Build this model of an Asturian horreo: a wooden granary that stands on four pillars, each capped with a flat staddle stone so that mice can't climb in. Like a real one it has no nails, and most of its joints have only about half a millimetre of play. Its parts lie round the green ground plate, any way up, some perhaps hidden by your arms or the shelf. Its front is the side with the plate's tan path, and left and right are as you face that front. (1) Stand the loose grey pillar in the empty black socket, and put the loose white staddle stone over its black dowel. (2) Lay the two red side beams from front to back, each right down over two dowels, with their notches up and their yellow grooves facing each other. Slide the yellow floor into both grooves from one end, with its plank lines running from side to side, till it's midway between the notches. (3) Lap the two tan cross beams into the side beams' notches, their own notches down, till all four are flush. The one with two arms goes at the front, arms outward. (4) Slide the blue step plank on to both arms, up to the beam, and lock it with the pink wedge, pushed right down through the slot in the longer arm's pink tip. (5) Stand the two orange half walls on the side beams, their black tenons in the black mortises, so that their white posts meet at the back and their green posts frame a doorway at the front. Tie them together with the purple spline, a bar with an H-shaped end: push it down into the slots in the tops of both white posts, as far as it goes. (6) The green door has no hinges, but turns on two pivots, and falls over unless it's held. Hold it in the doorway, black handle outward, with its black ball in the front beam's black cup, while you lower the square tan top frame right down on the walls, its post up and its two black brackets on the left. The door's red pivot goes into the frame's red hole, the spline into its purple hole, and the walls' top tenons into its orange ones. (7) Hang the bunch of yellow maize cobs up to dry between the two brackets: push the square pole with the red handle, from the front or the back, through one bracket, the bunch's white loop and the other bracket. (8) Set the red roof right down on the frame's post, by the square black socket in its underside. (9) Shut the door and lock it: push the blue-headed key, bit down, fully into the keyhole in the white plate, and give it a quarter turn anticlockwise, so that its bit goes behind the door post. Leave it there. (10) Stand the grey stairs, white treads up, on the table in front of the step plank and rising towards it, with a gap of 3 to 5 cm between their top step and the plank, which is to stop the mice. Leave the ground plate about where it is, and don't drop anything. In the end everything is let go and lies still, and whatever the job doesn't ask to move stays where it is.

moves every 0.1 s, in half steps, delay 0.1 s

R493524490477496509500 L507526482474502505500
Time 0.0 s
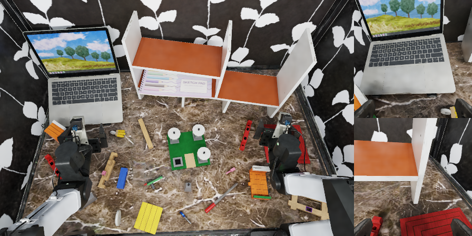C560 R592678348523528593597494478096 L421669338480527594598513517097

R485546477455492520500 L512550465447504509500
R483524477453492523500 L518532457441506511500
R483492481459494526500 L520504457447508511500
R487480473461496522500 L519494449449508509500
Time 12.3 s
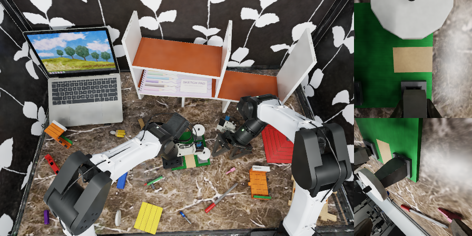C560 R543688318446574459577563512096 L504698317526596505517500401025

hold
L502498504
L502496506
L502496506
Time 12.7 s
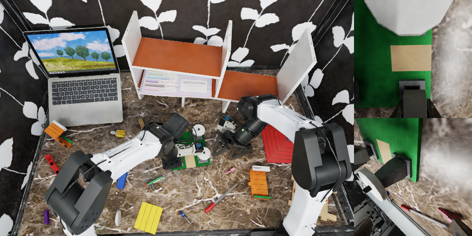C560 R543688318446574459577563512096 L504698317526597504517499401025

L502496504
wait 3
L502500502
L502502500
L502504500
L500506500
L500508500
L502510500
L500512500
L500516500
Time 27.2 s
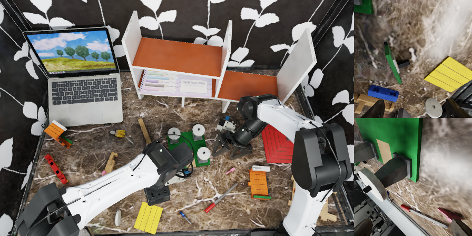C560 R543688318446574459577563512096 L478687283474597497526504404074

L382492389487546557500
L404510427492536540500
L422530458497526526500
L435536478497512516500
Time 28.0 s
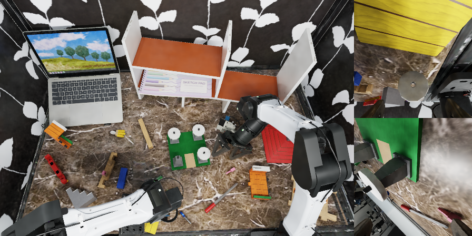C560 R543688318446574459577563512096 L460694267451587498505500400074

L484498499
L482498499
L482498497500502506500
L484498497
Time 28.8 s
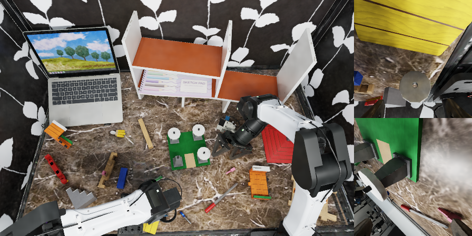C560 R543688318446574459577563512096 L458694267450587500503502400074

L496498498
L498498498
hold
hold
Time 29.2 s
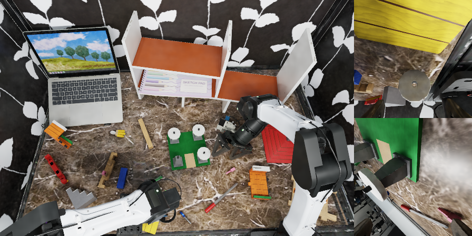C560 R543688318446574459577563512096 L458694267449586499503501400074

hold
hold
L494512500500500500490
L488522499500502500490
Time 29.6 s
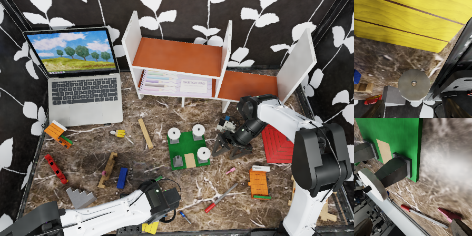C560 R543688318446574459577563512096 L458694267449586499503501400071

L484528499500502500493
L490528503
L498526508502504496500
L501522510504504494500
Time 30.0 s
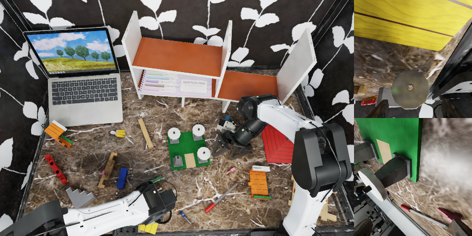C560 R543688318446574459577563512096 L453697266447584498503499400065

L503522510504502494500
L502522508504502494500
L502524508502502494500
L502522506
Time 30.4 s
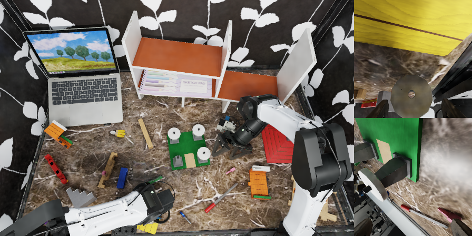C560 R543688318446574459577563512096 L452699266447585498502499400065

L506516506
L508512506
L508510506
L508508506
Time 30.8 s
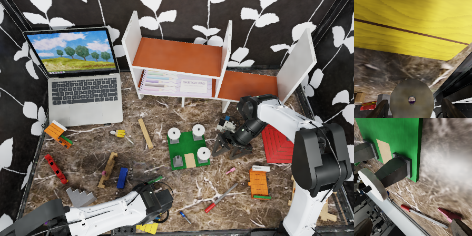C560 R543688318446574459577563512096 L452700266448585499502499400065

L506508504
L506506504
L504504502
hold
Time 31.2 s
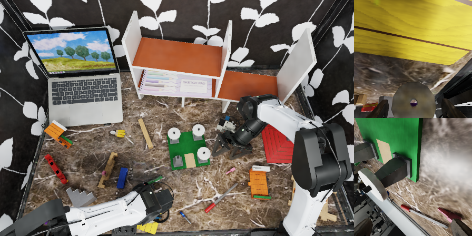C560 R543688318446574459577563512096 L453701267449586500502500400065

hold
hold
L498500500500500502469
L498500500500500502469
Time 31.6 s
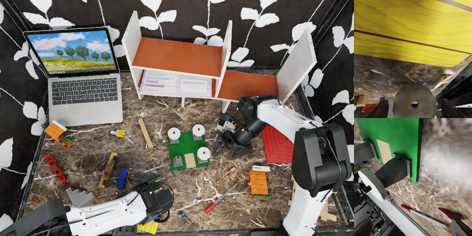C560 R543688318446574459577563512096 L453701267449586500502500400054

L500500500500500502479
L500500500500500500487
L500500500500500500487
L500500500500500500487
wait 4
L492482496498500504490
L485466489496498508490
L492450492496498504490
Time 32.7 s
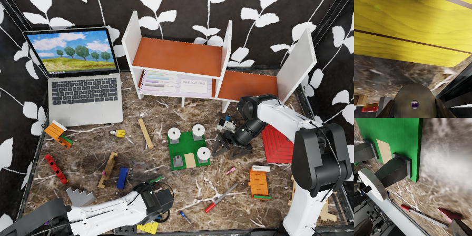C560 R543688318446574459577563512096 L452700266447585499501500400047

L504438496500496498490
L547450513512486469490
L581464524519476445490
L616472542526468419490
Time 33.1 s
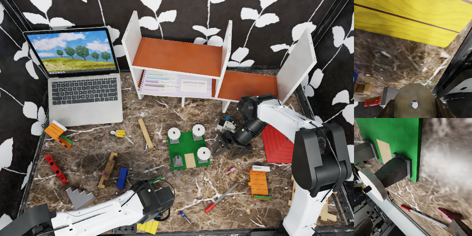C560 R543688318446574459577563512096 L457694268456590501505504400047

L645474560531462402490
L656464575534464396490
L662450585536466394490
L655436593536470398490
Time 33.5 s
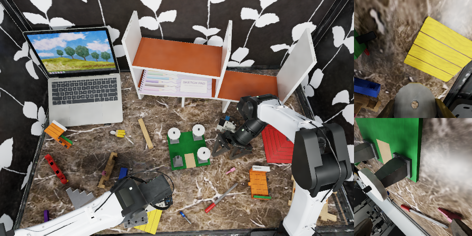C560 R543688318446574459577563512096 L474691277496599512526513404047

L649424596536472398490
L635416597533476404490
L623412595533480408490
L609410594535484414490
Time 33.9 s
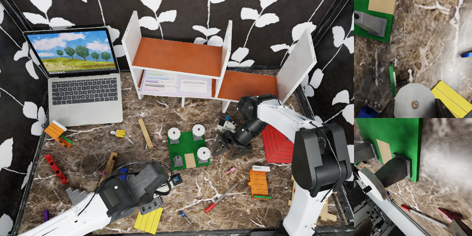C560 R543688318446574459577563512096 L490683290532590528544513411047

L599408591534488418490
L587408589534490424490
L581408587536490426490
L570418582536492432490
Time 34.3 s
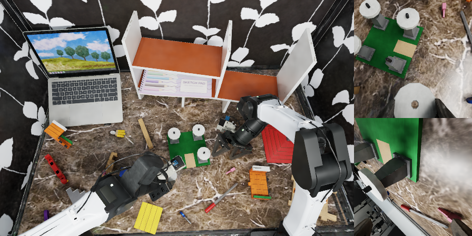C560 R543688318446574459577563512096 L499677302553574542555509417047

L560428577533494438490
L548432575533494442490
L542430570533494444490
L533440562533496448490
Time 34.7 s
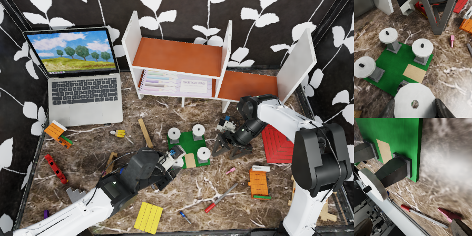C560 R543688318446574459577563512096 L503677311562559552561505421047

L527448556531496452490
L518464545526496459490
L514476535524498465490
L513480525519500473490
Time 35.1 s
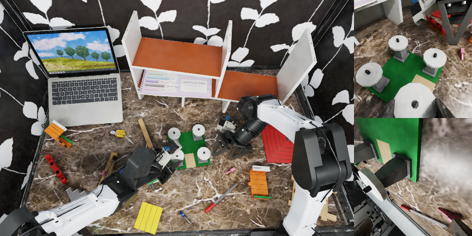C560 R543688318446574459577563512096 L503681317565550557566501424047

L515484517517502479490
L515482511515504483490
L514486507511504485490
L512484505509504488490
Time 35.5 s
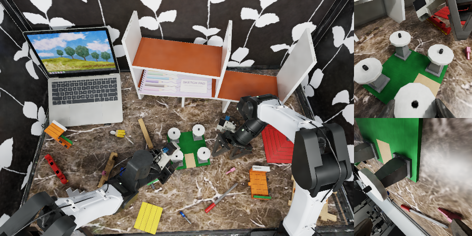C560 R543688318446574459577563512096 L503685318566547558566501425047

L508484502507502490490
L506486502504502492490
L506486500504502492490
L506486500504502492490
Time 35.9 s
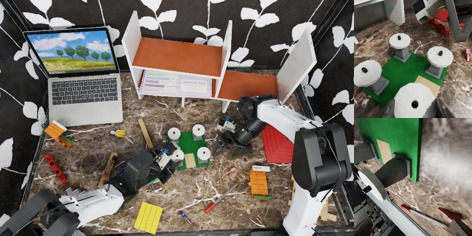C560 R543688318446574459577563512096 L503685318567546559566501425047

L506486500504502492490
L506486502504502492490
L506486502504502494490
L506486504504502494490
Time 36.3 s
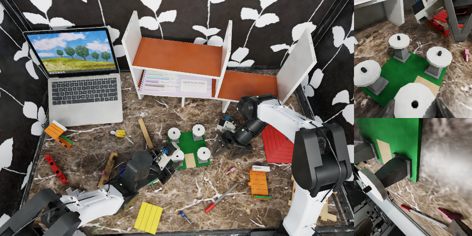C560 R543688318446574459577563512096 L503685318568545558565500424047

L504486504504502496490
L504486504
L502490502
L502490502
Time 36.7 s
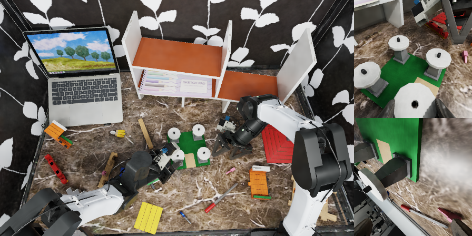C560 R543688318446574459577563512096 L504684318569544558565500424047

L502492502
L502492502
L502492502
L502494502
L502494502
L502494502
L502494502
L502494502
L502494502
L502494502
L502496502
hold
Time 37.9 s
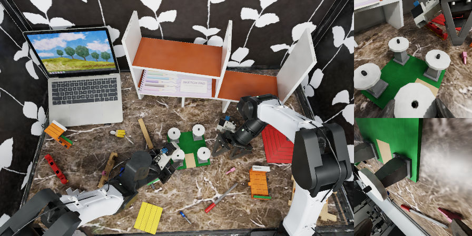C560 R543688318446574459577563512096 L504683318569543558565500424047

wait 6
L500504500494500508490
L500508498487500515490
L500510498487500515490
L494520492487500513490
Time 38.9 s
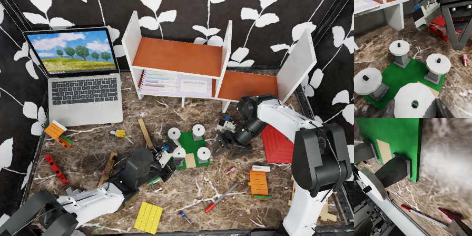C560 R543688318446574459577563512096 L505680320568544558565500424047

L491532485487500513490
L491532483489500511490
L495524488492500508490
L497518490494500506490
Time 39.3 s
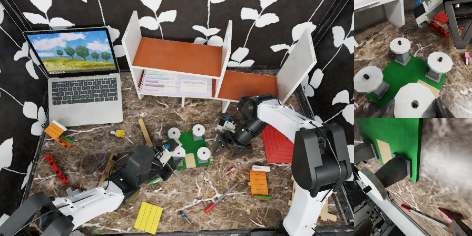C560 R543688318446574459577563512096 L504683319567548557565500424047

L496514492496500506490
L496510494
L498506496
hold
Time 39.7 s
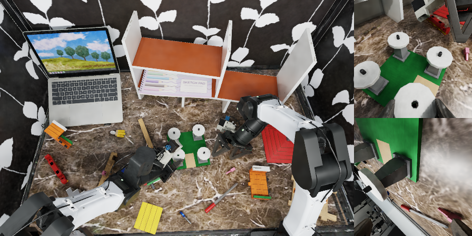C560 R543688318446574459577563512096 L504684318565551556565500424047

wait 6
L500502500502500496490
L498504500
L498504502504498494490
L498506504504498492490
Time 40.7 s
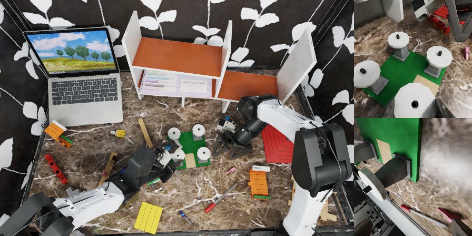C560 R543688318446574459577563512096 L504684318566550557565500424047

L498506506504498492490
L498508506504498492490
L498510506502498494490
L500510504
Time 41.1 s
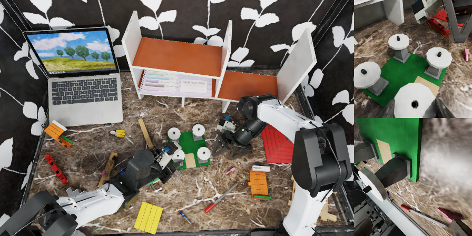C560 R543688318446574459577563512096 L504684318567546558565501424047

L500512504
L498514504
L496518502
L496520502
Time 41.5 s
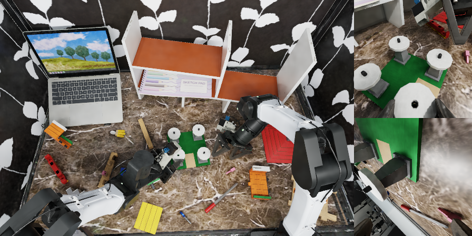C560 R543688318446574459577563512096 L504684318567545559565501424047

L496518502
L498516502
L498512502
L496512500
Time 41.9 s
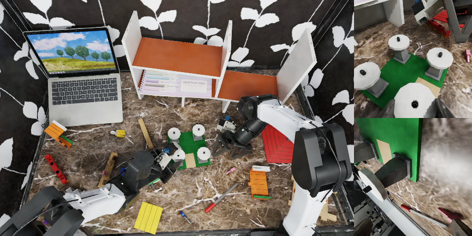C560 R543688318446574459577563512096 L504685318567545559565501424047

L496514500
L496514500
L496512500
L498506502
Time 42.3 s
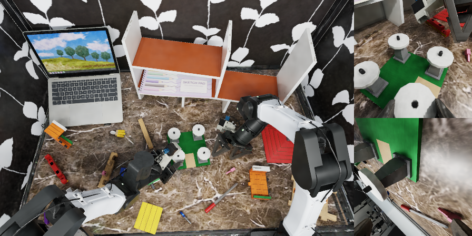C560 R543688318446574459577563512096 L504687318567545559565501424047

hold
hold
hold
hold
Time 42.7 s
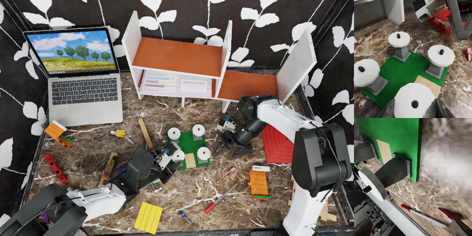C560 R543688318446574459577563512096 L504687318567545558566500425047

L500506500
L502512500498500502490
L502518498496500502490
L502514498
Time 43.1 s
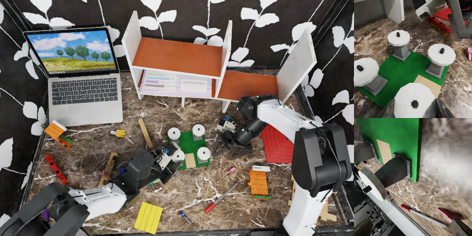C560 R543688318446574459577563512096 L504688318567547558566499425047

L502508498
L502504498
L500504498
L500506496
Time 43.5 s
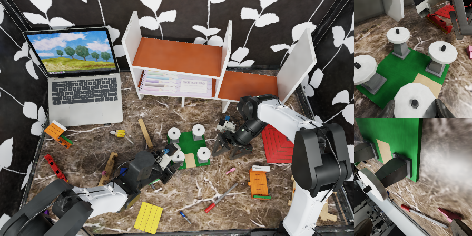C560 R543688318446574459577563512096 L504689318567546558566499425047

L500506496
L500506496
L500506496
L500506496
